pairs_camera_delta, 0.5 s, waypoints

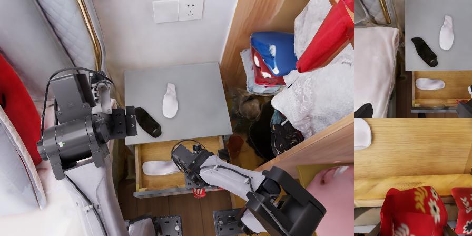R 84 234 823, 7 42 91, 100 -9 -3, 55. L -165 5 564, -4 -12 99, 100 -9 3, 92. Camera 844, -2 -39 -92

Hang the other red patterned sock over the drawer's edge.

R: position x=-9 y=-4 z=+2 rotation rx=+0.6 ry=-3.0 rz=-0.8 grip=-4 | L: position x=+0 y=+0 z=+0
